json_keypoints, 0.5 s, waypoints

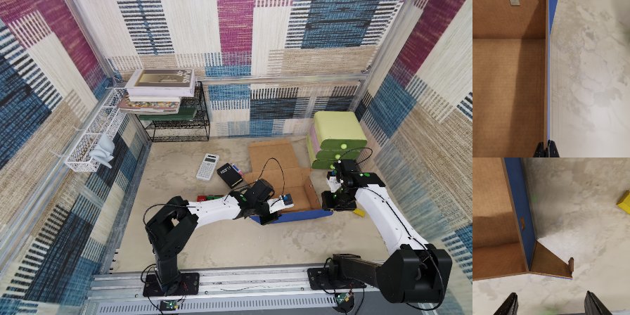R 225 -320 135, 15 -3 -99, -6 -100 3, 56. L 220 -116 93, 4 -70 -71, -100 -8 2, 2. Camera -109 46 883, 63 0 -78, -3 -100 -3
{"right": {"points": [207.6, -315.5, 253.9, 227.4, -281.4, 134.3, 222.8, -357.6, 136.2]}, "left": {"points": [214.7, -31.5, 178.2, 208.4, -116.9, 93.4, 230.7, -115.2, 92.9]}}

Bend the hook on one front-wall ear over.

{"right": {"points": [197.8, -300.7, 261.6, 233.5, -280.5, 142.5, 193.0, -345.8, 144.0]}, "left": {"points": [211.3, -32.3, 175.3, 201.5, -118.0, 91.3, 221.5, -117.6, 91.0]}}
